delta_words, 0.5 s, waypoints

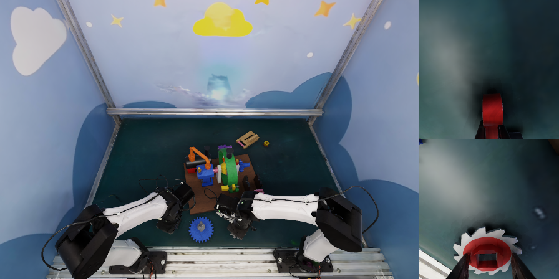R 130 856 245, 1 100 0, 59 -1 81, 43. L -142 863 267, -8 100 3, 37 0 93, 11. Camera 879, 1 77 64, 100 -2 0

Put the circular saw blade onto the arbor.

R left 2 up 1 tipaway 0 close 27 L left 2 up 4 near 4 tipnear 1 tipleft 1 close 11
